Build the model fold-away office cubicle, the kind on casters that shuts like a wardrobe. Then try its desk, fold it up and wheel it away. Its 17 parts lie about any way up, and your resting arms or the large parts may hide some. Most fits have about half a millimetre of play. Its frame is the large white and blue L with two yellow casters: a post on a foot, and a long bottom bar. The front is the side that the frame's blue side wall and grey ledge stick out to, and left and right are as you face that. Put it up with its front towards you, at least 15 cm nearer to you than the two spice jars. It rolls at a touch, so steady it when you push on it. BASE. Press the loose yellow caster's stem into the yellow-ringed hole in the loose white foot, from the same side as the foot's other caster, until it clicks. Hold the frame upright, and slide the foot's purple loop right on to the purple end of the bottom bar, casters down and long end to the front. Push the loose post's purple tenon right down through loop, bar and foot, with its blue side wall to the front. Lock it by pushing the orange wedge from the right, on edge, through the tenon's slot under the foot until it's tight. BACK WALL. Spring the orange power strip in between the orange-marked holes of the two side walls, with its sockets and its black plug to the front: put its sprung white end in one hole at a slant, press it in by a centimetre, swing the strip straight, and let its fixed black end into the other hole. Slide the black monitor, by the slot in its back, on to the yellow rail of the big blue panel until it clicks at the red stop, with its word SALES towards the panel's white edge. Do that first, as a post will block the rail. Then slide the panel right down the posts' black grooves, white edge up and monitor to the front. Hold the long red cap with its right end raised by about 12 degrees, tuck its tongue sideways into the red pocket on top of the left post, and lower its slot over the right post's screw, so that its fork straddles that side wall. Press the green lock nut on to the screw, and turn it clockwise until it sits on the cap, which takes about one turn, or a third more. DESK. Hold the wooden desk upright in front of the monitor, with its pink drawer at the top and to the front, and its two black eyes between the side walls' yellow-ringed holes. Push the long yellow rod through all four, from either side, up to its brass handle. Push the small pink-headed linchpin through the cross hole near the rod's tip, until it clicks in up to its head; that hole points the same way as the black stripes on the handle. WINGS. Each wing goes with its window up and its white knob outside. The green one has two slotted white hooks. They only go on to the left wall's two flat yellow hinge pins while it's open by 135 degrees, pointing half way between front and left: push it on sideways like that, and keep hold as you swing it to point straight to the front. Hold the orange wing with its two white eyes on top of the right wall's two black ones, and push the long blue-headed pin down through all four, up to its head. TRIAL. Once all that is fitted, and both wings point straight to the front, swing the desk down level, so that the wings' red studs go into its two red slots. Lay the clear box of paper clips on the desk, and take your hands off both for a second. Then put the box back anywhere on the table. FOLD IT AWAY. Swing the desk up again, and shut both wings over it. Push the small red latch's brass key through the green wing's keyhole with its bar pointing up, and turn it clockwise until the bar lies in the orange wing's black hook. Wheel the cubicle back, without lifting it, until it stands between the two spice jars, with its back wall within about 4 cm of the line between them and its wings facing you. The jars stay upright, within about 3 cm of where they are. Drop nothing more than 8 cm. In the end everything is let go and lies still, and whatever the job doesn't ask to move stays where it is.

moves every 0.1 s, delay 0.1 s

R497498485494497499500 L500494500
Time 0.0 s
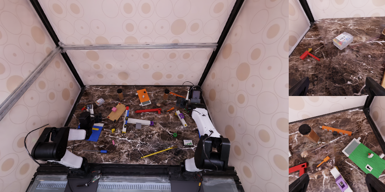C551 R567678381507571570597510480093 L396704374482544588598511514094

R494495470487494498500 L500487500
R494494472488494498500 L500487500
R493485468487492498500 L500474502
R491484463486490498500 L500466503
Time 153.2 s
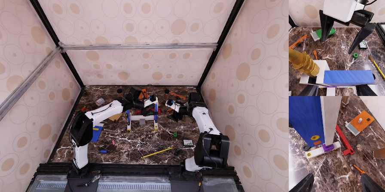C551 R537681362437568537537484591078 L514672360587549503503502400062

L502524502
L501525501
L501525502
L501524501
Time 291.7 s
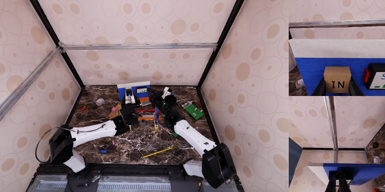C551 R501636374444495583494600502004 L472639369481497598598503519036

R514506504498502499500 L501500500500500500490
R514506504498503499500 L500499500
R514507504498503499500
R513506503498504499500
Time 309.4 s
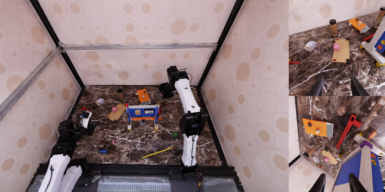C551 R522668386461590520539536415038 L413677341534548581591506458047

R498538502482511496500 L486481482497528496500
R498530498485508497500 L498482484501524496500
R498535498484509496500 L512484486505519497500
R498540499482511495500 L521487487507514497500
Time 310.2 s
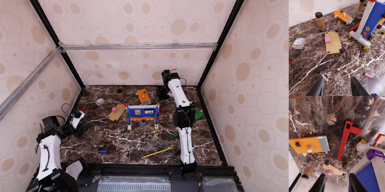C551 R519686394467594509522517404038 L409675336554551567578499438047

R499541493484510495500 L503491500503501499500
R500536488485508495500 L501495500
R500530487487506495500
R500529488488505495500
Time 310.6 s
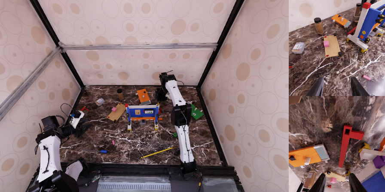C551 R519694396470595505515510402038 L410673336555548568577501437047

R500530488488504496500
R500529488489504496500
R501525488489503496500
R501525487489503496500
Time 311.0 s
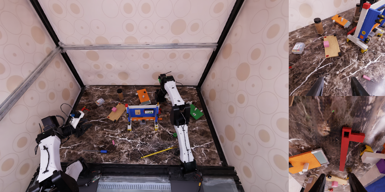C551 R518698396471596503511506401038 L410673336555548568577501437047

R500525487489503496500
R500522487490502496500
R500518487491501497500
R501516487491501497500
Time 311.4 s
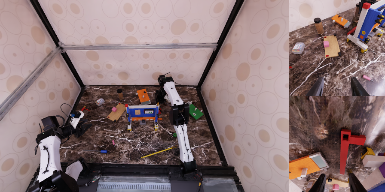C551 R518701396472596501509503401038 L410673336555548568577501437047

R502515487492501497500
R502514487492501497500
R502514487492500497500
R502513487492500497500
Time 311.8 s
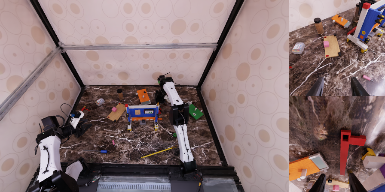C551 R518702396473596500509503400038 L410673336555548568577501437047

R501511488493500498500
R501507491495500499500
R501501495
R501499498
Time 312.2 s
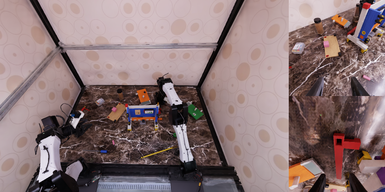C551 R518706393474596494509496400038 L410673336555548568577501437047

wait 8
R500498501
R500498501
R500498501
R500498501
R500498501
hold
hold
R497510500
R495519499500500499500
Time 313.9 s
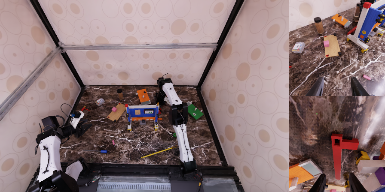C551 R518706392475596493509495401038 L410673336555549568578501437047

R494522500
R492514505503500500500
R491509507505500501500
R492508505504501500500
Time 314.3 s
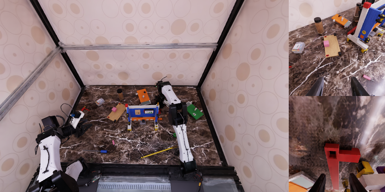C551 R518715391475596490509492401038 L410673336555549568578501437047

R493507504503501500500
R494500505504501500500
R494499505504500501500
R495501503503500500500
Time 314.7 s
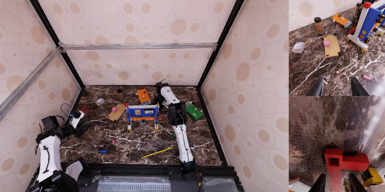C551 R517719391475596490509492401038 L410673336555549568578501437047

R495501503503500500500
R494501502503500500500
R495500502
R496497502
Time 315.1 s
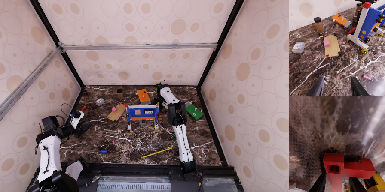C551 R516720391475596491509493401038 L410673336555549568578501437047

R496496502
R496496502
R496497502
R496496502
R496496502
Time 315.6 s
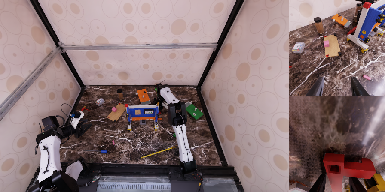C551 R516720391475596491509493401038 L410673336555549568578501437047

R498497501
R500497501
R502497501
R502497501
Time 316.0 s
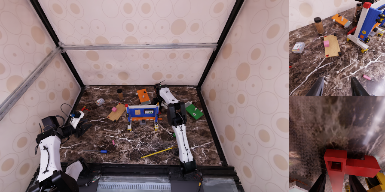C551 R515720391475597492509494401038 L410673336555549568578501437047

R502497501
R501497501
R501497501
R501498500
R501498500
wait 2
R501499500500500500462
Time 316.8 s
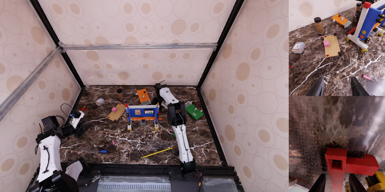C551 R515720391475597493509495401038 L410673336555549568578501437047

R500499500500500500462
R500499500500500500481
R500499501500500500481
R500499501500500500481
hold
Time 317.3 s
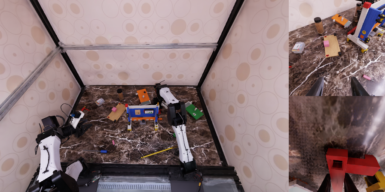C551 R515719391476597493509495401020 L410673336555549568578501437047

hold
hold
hold
R500494500
R500487500
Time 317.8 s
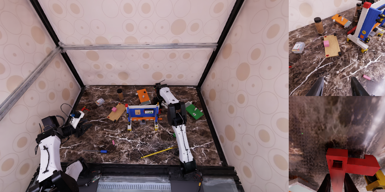C551 R515719392476597493509495401020 L410673336555549568578501437047

R500481499
R500480497
R500488495
R501495495
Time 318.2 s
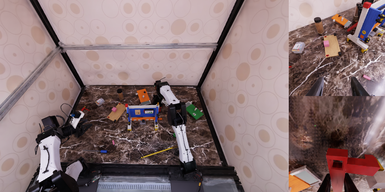C551 R514711393475597495509497400020 L410673336555549568578501437047

R501503495
R501504496
R500504498
R500505499
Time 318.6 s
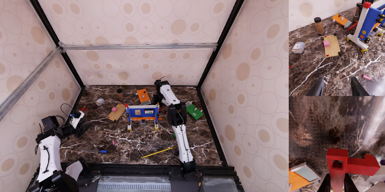C551 R515711392475597494509496400020 L410673336555549568578501437047

R500505499
R500505499
R500505499
R499504499
R500504499
R500504499
R500504499
R500504499
R500504499
R500504499
R500504499
R500504500
R500503500
R500502500
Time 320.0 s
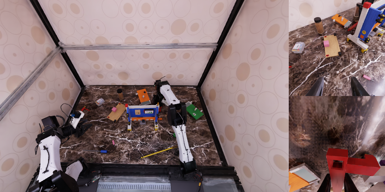C551 R515712391476597492509494401020 L410673336555549568578501437047

hold
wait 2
R504485501505498500490
R508470502510496500490
R507465503511496500490
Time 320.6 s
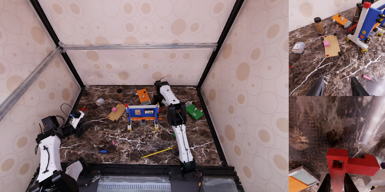C551 R515714390476597490510492401020 L410673336555549568578501437047

R505445510518494501490
R503436514523493501490
R503444511521494501490
R495447511524493501490
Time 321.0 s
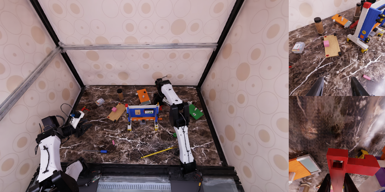C551 R516701391475597503515507401020 L410673336555549568578501437047

R487450513526492502490
R478451515529491502490 L510497512506501506500
R469448518532489504490 L519494523511502512500
R464447520534489505490 L525491532516503517500
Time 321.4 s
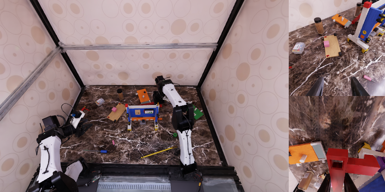C551 R512693392474595518521524405020 L414674338556549567575505434047

R463447521535490506490 L519487540520499519500
R464447523535491506490 L514484546522496519500
R464446523536491506490 L513481547524495518500
R473452522530494505490 L505481538519493513500
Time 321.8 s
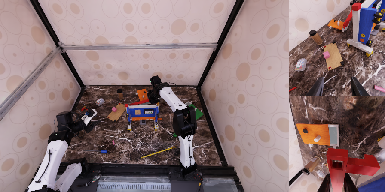C551 R501686394467587537529547417020 L424671347553546571566531431047

R473450521530494506490 L506480538520493513500
R472446521531494507490 L511480538521494513500
R477450517527495506490 L511480531519496511500
R472444516529494507490 L512479532521496512500
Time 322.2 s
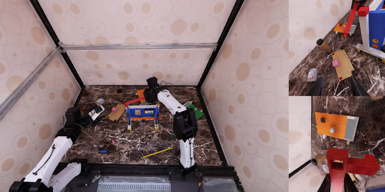C551 R494682396462578549532561428020 L431670356549542577561546436047

R469439517532493507490 L513477535523496514500
R475445514528495506490 L513480529520498512500
R473441514530494507490 L514477532521498513500
R471437514532494508490 L516471535524497514500
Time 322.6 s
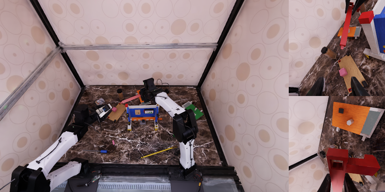C551 R486676398456568559534573441020 L436669363545537581554561442047

R477440512529495507490 L515471530522498512500
R475437512530495508490 L516467530523498512500
R476436511530495508490 L513463530524498511500
R478436510529495508490 L516463530524498510500
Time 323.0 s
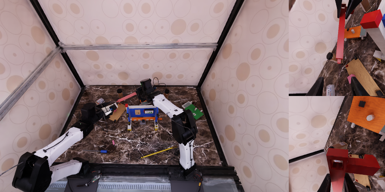C551 R479672400450556566535583456020 L442668370542532585544575450047

R483441508525497507490 L511468523519498507500
R490447506520498507490 L507470521516498505500
R495454505516500506490 L506471520515498503500
R498459503514500505490 L508473520513498503500
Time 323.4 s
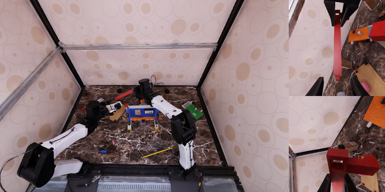C551 R475667402447548570534588466020 L446666375541526587537583458047

R498460503513500505490 L508477517511498502500
R498461502512500505490 L506477515511498502500
R498463501511500505490 L505477514511498501500
R498469501509500504490 L505479514510499501500
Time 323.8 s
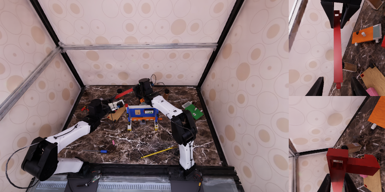C551 R475662402446542573532590472020 L448665378541524588534585461047

R499482501506500502490 L506479514509499501500
R499496501 L505478513509499500500
R499504501 L504478509508498500500
R499506501 L503480507508498499500
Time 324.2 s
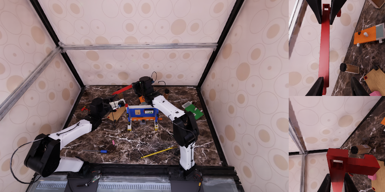C551 R475655402445536575530593478020 L449665381541522589533587463047

R499506500 L502480506507498499500
R500506501 L501481506507498499500
R500506501 L501482506506498499500
R500506501 L501484505506499499500
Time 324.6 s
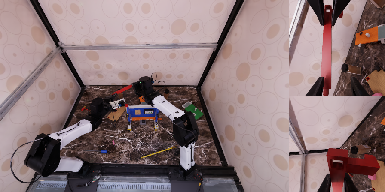C551 R475655402445536575530593478020 L449663381540520589533588466047

R500506501 L501490504504499499500
R500505500 L500496502
R500505500
R500505500
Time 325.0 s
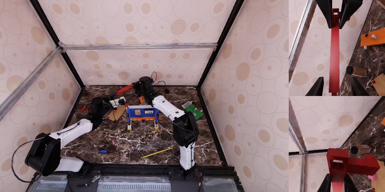C551 R475655402445536575530593478020 L449660382539516591534589469047

R500505500
R500505501
R499504501
R499504501
R500501500
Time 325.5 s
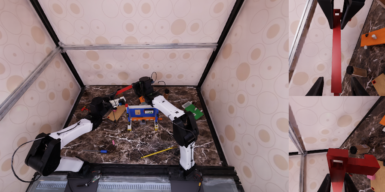C551 R475657402445537575531592476020 L449660382539516591534589469047

hold
R500497500
R500497500
R500497500
R500497500
R500497500
R500497500
R500497500
R500498500
R500498500
R500497500 L504503509499501499500
R500498500 L506505517498502499500
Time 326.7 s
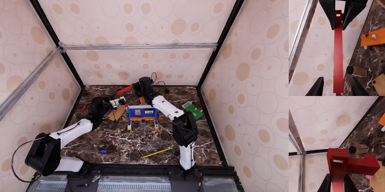C551 R475657402445538575531592476020 L449660383539516591534589470047

R500498500 L508507521498503498500
R500498500 L507507518498502498500
R500498500 L505504514
R500498500 L503500513
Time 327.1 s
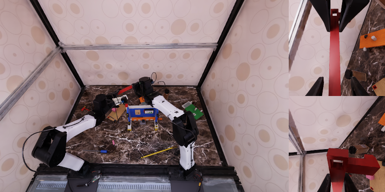C551 R475657402445538575531592476020 L453663389541519589533588466047

R500498500 L503499511
R500498500 L501499508
R500498500 L501500507
R500498500 L502500508
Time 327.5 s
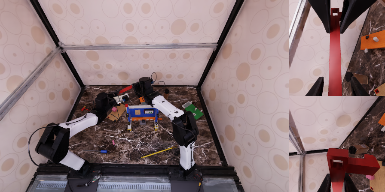C551 R475657402445538575531592476020 L454663391541519589533588466047

R500498500 L502500510
L502501508
L500501505
L500500502
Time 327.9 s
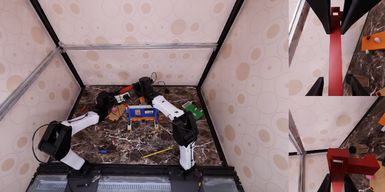C551 R475657402445538575531592476020 L455663394541519589533588466047

R500498500 L499499502
L499499502
L499499502
R500498500
hold
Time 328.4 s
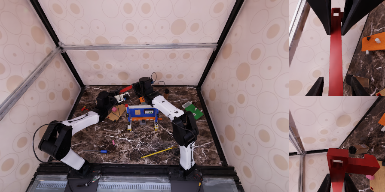C551 R475657402445538575531592476020 L455663394542518589534588467047

L498500501
L498500501
hold
hold
